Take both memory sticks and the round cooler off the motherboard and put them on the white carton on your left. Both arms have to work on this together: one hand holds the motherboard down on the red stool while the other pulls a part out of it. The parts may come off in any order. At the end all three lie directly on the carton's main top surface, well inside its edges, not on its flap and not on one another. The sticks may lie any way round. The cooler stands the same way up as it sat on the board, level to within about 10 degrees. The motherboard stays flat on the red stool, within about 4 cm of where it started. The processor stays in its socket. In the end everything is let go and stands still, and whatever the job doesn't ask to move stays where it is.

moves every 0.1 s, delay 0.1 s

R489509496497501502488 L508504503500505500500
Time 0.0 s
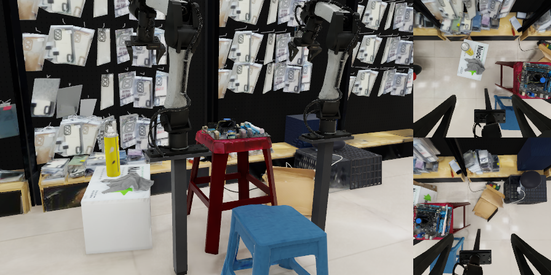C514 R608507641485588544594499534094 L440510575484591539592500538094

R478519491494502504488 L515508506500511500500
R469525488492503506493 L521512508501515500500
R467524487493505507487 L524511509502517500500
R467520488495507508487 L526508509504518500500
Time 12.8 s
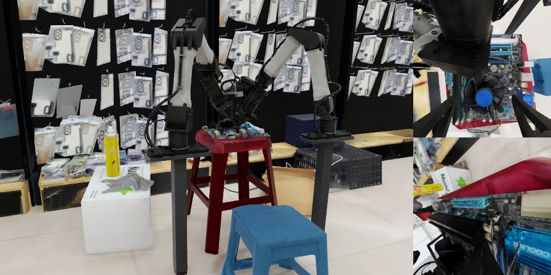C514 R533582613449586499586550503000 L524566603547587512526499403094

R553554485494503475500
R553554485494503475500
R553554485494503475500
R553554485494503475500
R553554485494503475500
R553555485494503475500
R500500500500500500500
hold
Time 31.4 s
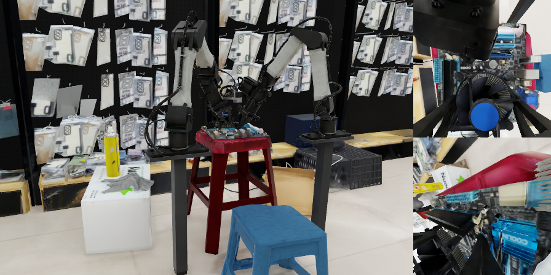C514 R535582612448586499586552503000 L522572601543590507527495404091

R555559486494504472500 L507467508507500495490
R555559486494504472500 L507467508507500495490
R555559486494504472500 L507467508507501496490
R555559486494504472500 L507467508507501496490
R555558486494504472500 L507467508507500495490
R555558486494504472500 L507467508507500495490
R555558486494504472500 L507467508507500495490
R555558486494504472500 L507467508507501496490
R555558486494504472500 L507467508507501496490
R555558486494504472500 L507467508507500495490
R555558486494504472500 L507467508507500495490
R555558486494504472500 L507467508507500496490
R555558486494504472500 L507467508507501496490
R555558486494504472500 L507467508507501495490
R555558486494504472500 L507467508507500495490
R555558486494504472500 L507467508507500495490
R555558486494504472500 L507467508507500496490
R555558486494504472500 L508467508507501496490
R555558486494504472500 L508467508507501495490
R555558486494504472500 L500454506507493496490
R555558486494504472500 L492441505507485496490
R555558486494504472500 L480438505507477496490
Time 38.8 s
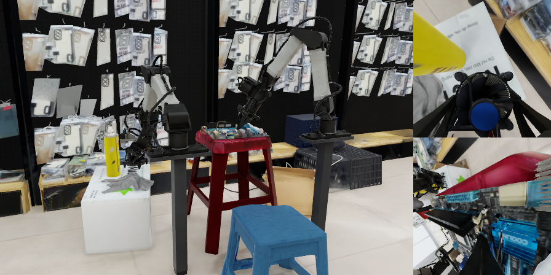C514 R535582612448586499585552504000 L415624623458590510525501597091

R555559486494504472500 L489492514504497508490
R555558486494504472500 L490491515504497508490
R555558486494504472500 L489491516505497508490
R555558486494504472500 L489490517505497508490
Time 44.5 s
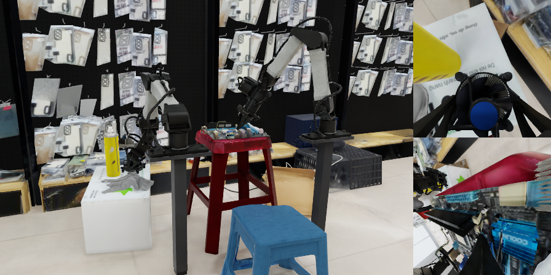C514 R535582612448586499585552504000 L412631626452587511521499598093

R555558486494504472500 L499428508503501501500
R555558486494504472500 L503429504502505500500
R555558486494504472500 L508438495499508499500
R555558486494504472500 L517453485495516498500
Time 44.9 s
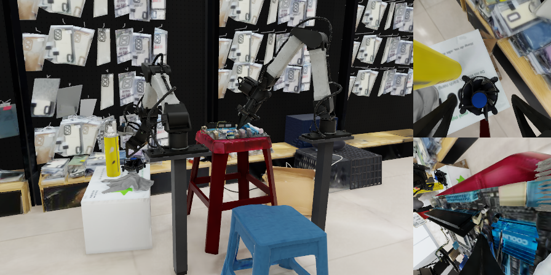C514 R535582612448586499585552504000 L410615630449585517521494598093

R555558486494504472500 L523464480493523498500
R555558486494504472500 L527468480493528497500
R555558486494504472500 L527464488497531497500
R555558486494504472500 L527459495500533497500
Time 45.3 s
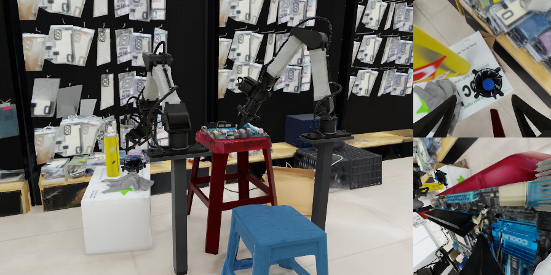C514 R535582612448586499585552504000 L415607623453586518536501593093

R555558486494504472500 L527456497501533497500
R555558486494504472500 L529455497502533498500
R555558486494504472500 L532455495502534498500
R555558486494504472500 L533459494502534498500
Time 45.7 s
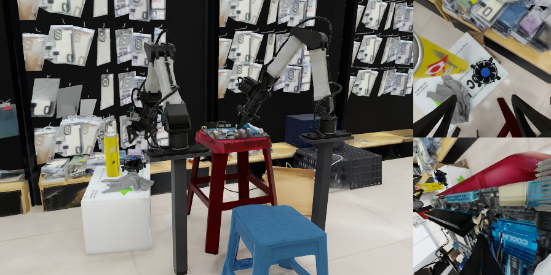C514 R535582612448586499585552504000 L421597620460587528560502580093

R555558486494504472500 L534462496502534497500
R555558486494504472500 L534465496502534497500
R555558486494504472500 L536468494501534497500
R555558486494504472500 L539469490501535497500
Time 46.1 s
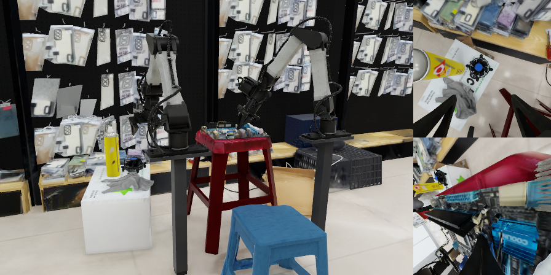C514 R535582612448586499585552504000 L427588619468587538579502561093

R555558486494504472500 L541470488500535497500
R555558486494504472500 L544471485499535496500
R555558486494504472500 L546472485499535496500
R555558486494504472500 L549473483499535496500
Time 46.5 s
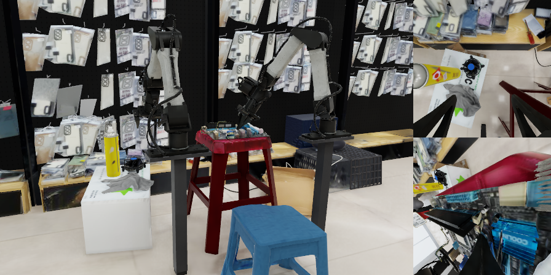C514 R535582612448586499585552504000 L434580618479586546592503538093

R555558486494504472500 L550475481498535496500
R555558486494504472500 L540482483498527495500
R555558486494504472500 L530488485499519495500
R555559486494504472500 L522494486499513495500
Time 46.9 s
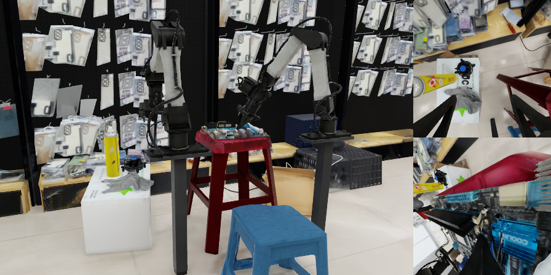C514 R535582612448586499585552504000 L443574617490587549599504514093

R555559486494504472500 L519494488499510495500
R555558486494504472500 L517493489500508495500
R555558486494504472500 L517493489500507495500
R555558486494504472500 L516493490501507495500
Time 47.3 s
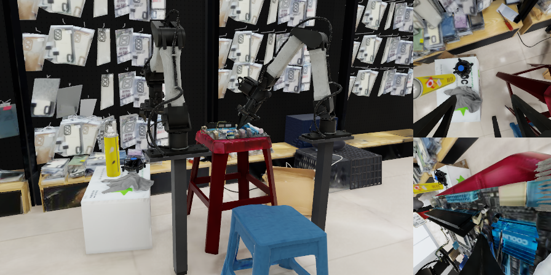C514 R535582612448586499585552504000 L444574616492588548599504510093

R555558486494504472500 L516492490501507495500
R555558486494504472500 L516492490501506495500
R555558486494504472500 L516492490501506495500
R555558486494504472500 L516493490501506495500
R555558486494504472500 L516492490501506495500
R555558486494504472500 L516492490501506495500
R555558486494504472500 L516492490501506495500
R555557486494504472500 L516492490501506495500
R555557486494504472500 L516492490501506495500
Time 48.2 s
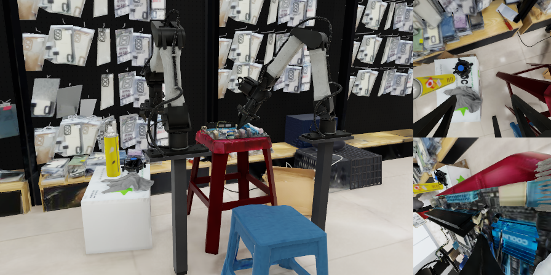C514 R535582612448586499585552504000 L444574616492588548599503510093

R555557486494504472500 L513492493501505495500
R555557486494504472500 L509494497501504497500
R555557486494504472500 L506498498500503498500
R555557486494504472500 L504501498
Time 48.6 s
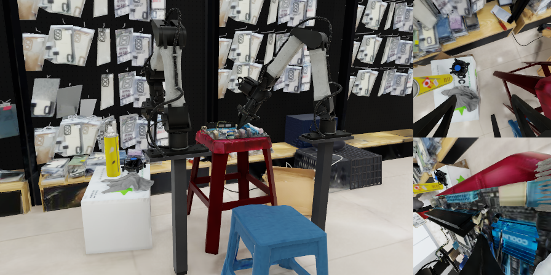C514 R535582612448586499585552504000 L447572614497587549600500506093

R555557486494504472500 L503501498
R555557486494504472500 L503500499
R555557486494504472500 L503500499
R555557486494504472500 L502500499
R555557486494504472500 L502500499
R555557486494504472500 L512494497500509499500
R555557486494504472500 L522488494500517499500
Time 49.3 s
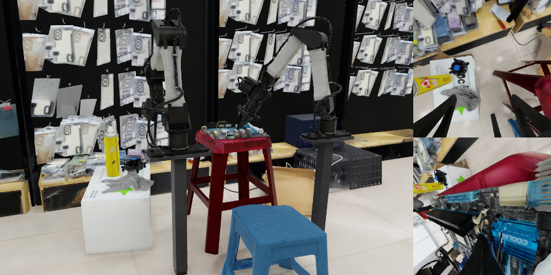C514 R535582612448586499585552504000 L447572614498588548600500505093

R555557486494504472500 L530483493500523499500
R555558486494504472500 L534481494500526499500
R555558486494504472500 L535483495500528499500
R555558486494504472500 L534483496500529499500
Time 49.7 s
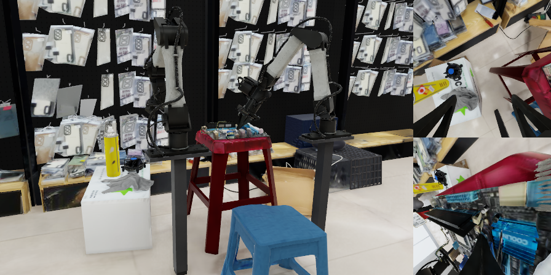C514 R535582612448586499585552504000 L455569612508588547599500485093

R555558486494504472500 L535481500501529499491
R555558486494504472500 L536478502503529499491
R555558486494504472500 L538479502503529499481
R555558486494504472500 L539481502502529499486
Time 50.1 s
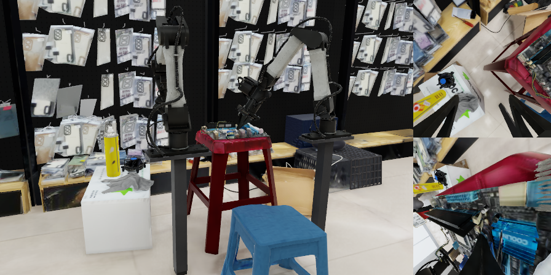C514 R535582612448586499585552504000 L466566611520589542591499458081

R555558486494504472500 L539484503502529499480
R555558486494504472500 L540487504501528498486
R555558486494504472500 L540494504500528498480
R555558486494504472500 L540500504498528498486
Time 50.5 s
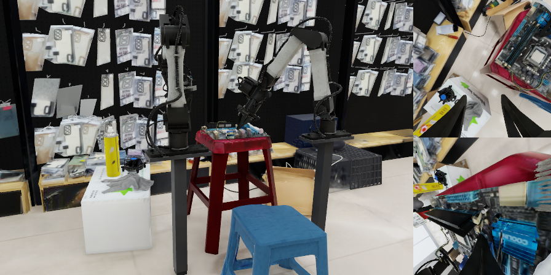C514 R535582612448586499585552504000 L478561612531587538575502434055

R555558486494504472500 L540505503497528498480
R555558486494504472500 L539506503497528498486
R555558486494504472500 L539505503497528498480
R555558486494504472500 L539505503497528498486
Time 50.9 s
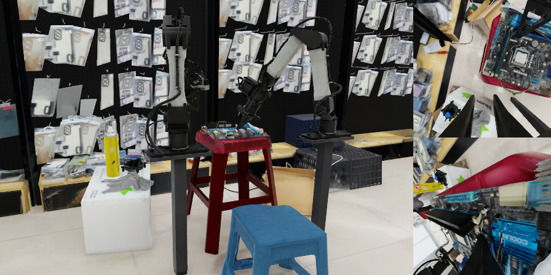C514 R535582612448586499585552504000 L490560614539588528554503416028

R555558486494504472500 L539507503496524497485
R555558486494504472500 L540509502496521497492
R555558486494504472500 L539511502495513497500
R555558486494504472500 L536512503496507498500
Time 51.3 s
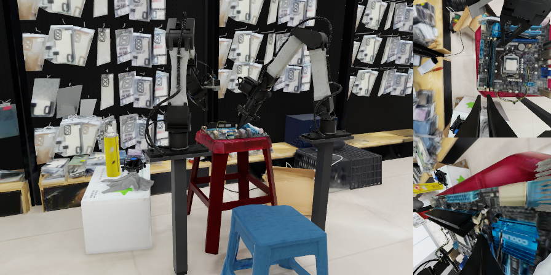C514 R535582612448586499585552504000 L502561616544588519532504405011

R555558486494504472500 L531512505496503498500
R555558486494504472500 L524513508496500498500
R555558486494504472500 L517513510497498498500
R555558486494504472500 L513513511497497498500
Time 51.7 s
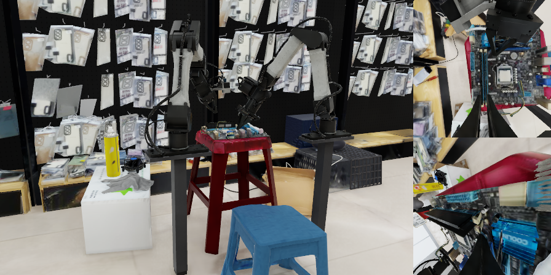C514 R535582612448586499585552504000 L512564615546588513525501403011

R555558486494504472500 L512512511498497498500
R555558486494504472500 L509510510498497498500
R555558486494504472500 L508511510498497499500
R555558486494504472500 L506512509498497499500
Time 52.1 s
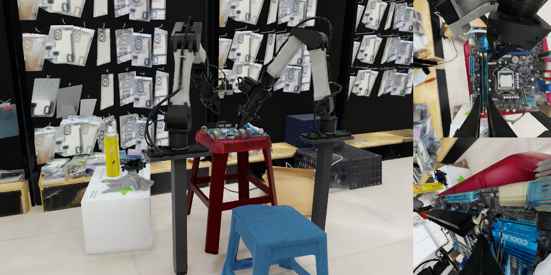C514 R535582612448586499585552504000 L514565616546588513525501403011

R555558486494504472500 L506515509498498499500
R555558486494504472500 L506516508498498499500
R555558486494504472500 L505515507498498499500
R555558486494504472500 L504513506498498499500
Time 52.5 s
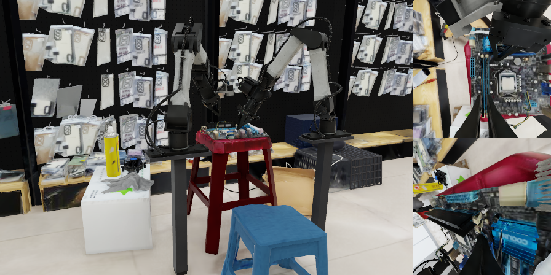C514 R535582612448586499585552504000 L515567617546588513525501403011

R555558486494504472500 L503512505497498499500
R555559486494504472500 L503512503497498499500
R555559486494504472500 L503512503496498499500
R555558486494504472500 L503512503497498499500
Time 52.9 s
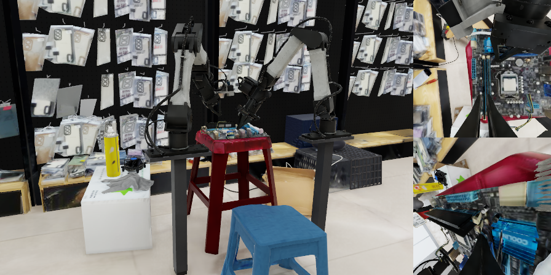C514 R535582612448586499585552504000 L516567618547587514525502403011

R555558486494504472500 L502512502496498499500
R555558486494504472500 L503512502496498500500
R555558486494504472500 L502512502496498500500
R555558486494504472500 L502512502496498500500
R555558486494504472500 L502512502496498500500
R555558486494504472500 L502512502496498500500
R555558486494504472500 L502512502496498500500
R555558486494504472500 L501509503497498499500
R555557486494504472500 L501503504
R555557486494504472500 L501497504
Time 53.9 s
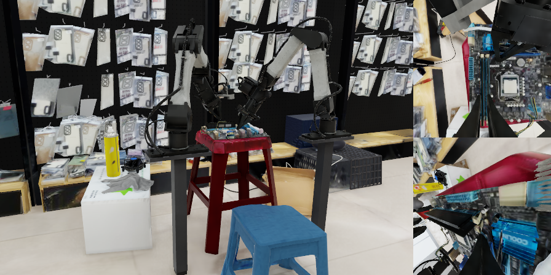C514 R535582612448586499585552504000 L516571617546588511527498404011

R555557486494504472500 L501496505
R555557486494504472500 L501496505
R555557486494504472500 L501496504
R555557486494504472500 L501496504
R555557486494504472500 L501496504
R555557486494504472500 L500496504
R555557486494504472500 L501496504
R555557486494504472500 L501496504
R555557486494504472500 L501496504
R555557486494504472500 L501496504
R555557486494504472500 L501498504
R555557486494504472500 L502501504
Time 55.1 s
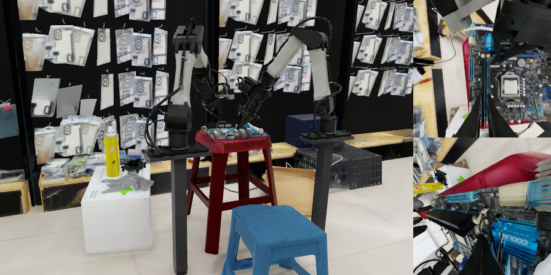C514 R535582612448586499585552504000 L516571618546588511527498404011

R555557486494504472500 L502504503
R555558486494504472500 L502506502
R555557486494504472500 L503509500
R555558486494504472500 L503510498
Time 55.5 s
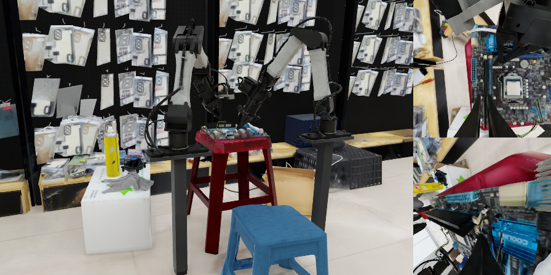C514 R535582612448586499585552504000 L516571619547588513528500404011

R555558486494504472500 L503509497
R555558486494504472500 L502508495
R555558486494504472500 L501508494
R555558486494504472500 L500508493
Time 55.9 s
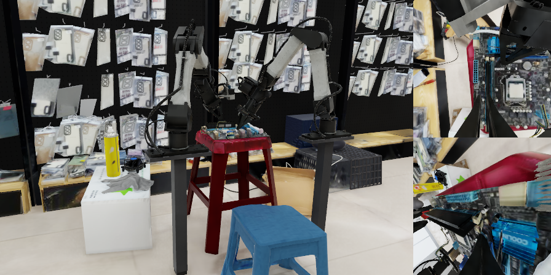C514 R535582612448586499585552504000 L517571620547587514528501404011

R555558486494504472500 L500508493
R555558486494504472500 L500508493
R555558486494504472500 L500508493
R555558486494504472500 L500508493
R555558486494504472500 L500508493
R555558486494504472500 L500508493
R555558486494504472500 L500506494
R555558486494504472500 L501503496
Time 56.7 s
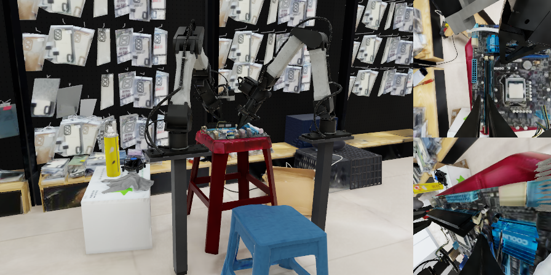C514 R535582612448586499585552504000 L517573619547587513528500404011

R555558486494504472500 L501501498
R555558486494504472500
R555558486494504472500
R555558486494504472500
R555558486494504472500
R555558486494504472500
R555558486494504472500
R555558486494504472500
R555558486494504472500
R555558486494504472500 L500503500
R555558486494504472500 L500508499
R555558486494504472500 L500511499
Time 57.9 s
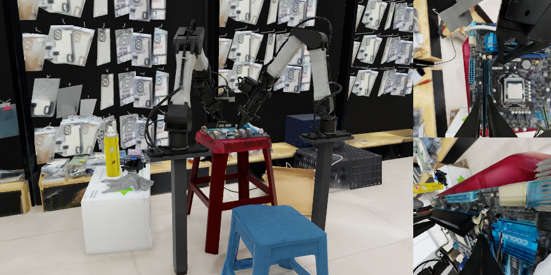C514 R535582612448586499585552504000 L517574618547587512527499404011

R555558486494504472500 L500512500
R555558486494504472500 L500510501
R555558486494504472500 L499510500
R555558486494504472500 L499511498
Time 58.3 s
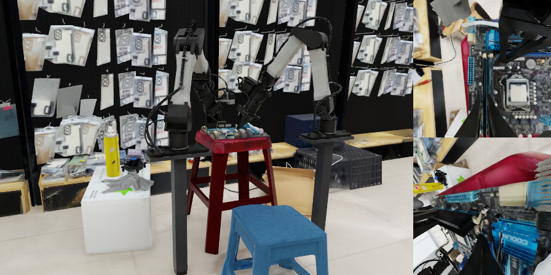C514 R535582612448586499585552504000 L517577619547587513527500404010

R555558486494504472500 L499512497
R555558486494504472500 L499510496
R555558486494504472500 L499508496
R555558486494504472500 L498507495
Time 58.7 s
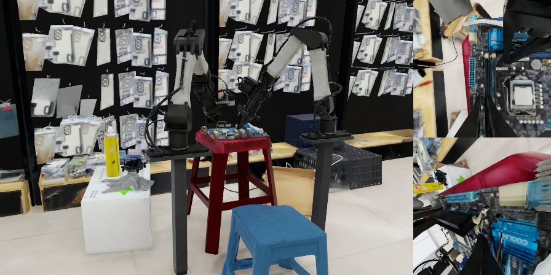C514 R535582612448586499585552504000 L517578619548587515527501404010

R555558486494504472500 L498507494497500501500
R555558486494504472500 L498507494497500501500
R555558486494504472500 L498507494497500501500
R555558486494504472500 L498507494497500501500
R555558486494504472500 L498507494497500501500
R555558486494504472500 L498507494497500501500
R555558486494504472500 L498506495497500501500
R555558486494504472500 L498506495497500501500
R555558486494504472500 L498506496498500501489
R555558486493504472500 L498506496498500501489
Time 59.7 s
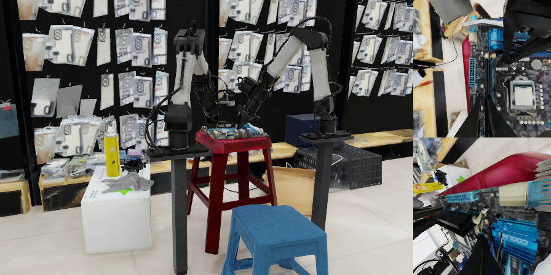C514 R535582612448586499585552504000 L518578619548586514527501404006

R555558486494504472500 L497506498
R555558486494504472500 L497506499
R555558486494504472500 L497506499
R555558486494504472500 L497499502501500502499
R555558486494504472500 L497492505503500501499
R555558486494504472500 L497486508504499501499
R555558486494504472500 L497480510506499500499
R555558486494504472500 L497481510506499500499
R555558486494504472500 L497481511506499500499
R555557486494504472500 L498481510506500500499
R555557486494504472500 L498481510506500500498
R555557486493504472500 L498481510506500500498
R555557486494504472500 L498481510506500500498
R555557486494504472500 L499481510506500500498
R555557486494504472500 L499481510506500500498
R555557486493504472500 L499481510506500500498
R555556486494504472500 L499481510506500500498
R555556486494504472500 L499481510506500500498
R555556486494504472500 L499481511506500500498
R555556486494504472500 L500481511506500500498
R555556486494504472500 L499481510506500500498
R555556486494504472500 L499481510506500500498
R555555486493504472500 L500481510506500500498
R555556486493504472500 L499481510506500500498
R555555486494504472500 L499481511506500500498
R555555486494504472500 L499481510506500500498
R555555486494504472500 L499481510506500500499
R555555486494504472500 L499481510506500500498
R555555486494504472500 L500481510506500500498
R555555486494504472500 L499481510506500500498
R555556486494504472500 L499481510506500500498
R555556486494504472500 L499481510506500500498
R555556486494504472500 L499480510506499500498
R555556486494504472500 L499478510506499499498
R555556486494504472500 L499473513507499499498
R555556486494504472500 L499468516509499498498
R555555486494504472500 L498463519511499497498
R555556486493504472500 L498458521512498497498
R555556486494504472500 L498458521512498497498
R555556486494504472500 L498458521512498497498
R555556486494504472500 L498458521512498497498
R555557486494504472500 L498458521512498497498
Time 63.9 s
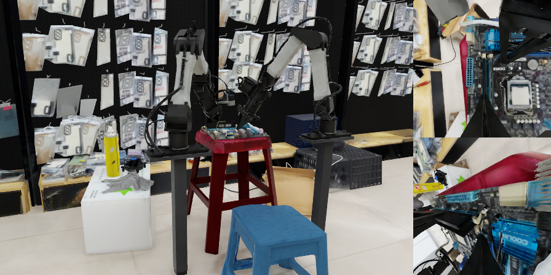C514 R535582612448585499585552504000 L518578618548587513527500404002

R556558486493504471500 L499460519512499496498
R556559485493504471500 L499461519512499496498
R557560485493504471500 L500472519511499497498
R557560485493504471500 L501497509504500498498
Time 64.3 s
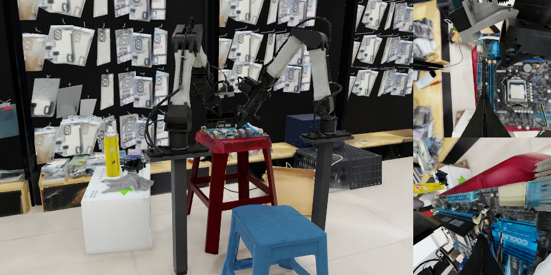C514 R535582612448585499585552504000 L517566623550584522529509405002

R556560485493504471500 L502514500
R557560485493504471500 L502516498
R556560485493504471500 L502515499
R557560485493504471500 L502515498
R557560485493504471500 L502516498
R556560485493504471500 L502516498
R557561485493504471500 L502516499
R556561485493504471500 L502515499
R557561485493504471500 L502515499
R556560485493504471500 L502516498
R557560485493504471500 L502516498
R556560485493504471500 L502516498
R557560485493504471500 L502516498
R557560485493504471500 L502515499
R557560485493504471500 L502515498497501499498
